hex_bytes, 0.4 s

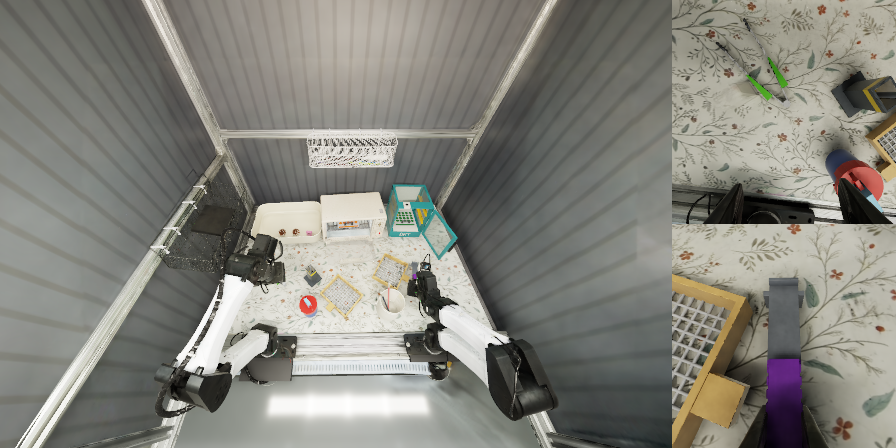R 352 854 355, 15 72 67, 98 0 -21, 22. L -238 676 309, -6 94 33, 99 1 17, 60. Camera 882, -1 77 63, 100 1 0

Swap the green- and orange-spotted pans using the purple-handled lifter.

AFE7D16A98598177B8FFF7FB8038008008008005A6
